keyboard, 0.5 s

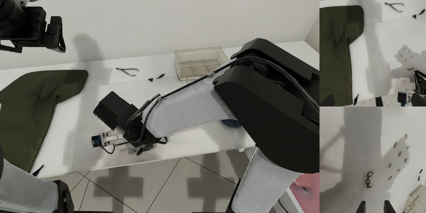R -67 518 385, -8 78 63, -20 -63 75, 23. L -260 255 412, 1 88 48, 100 0 -2, 94. Camera 560, 0 73 68, 100 1 0

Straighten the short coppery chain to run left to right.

R> a2 w5 k17 l3
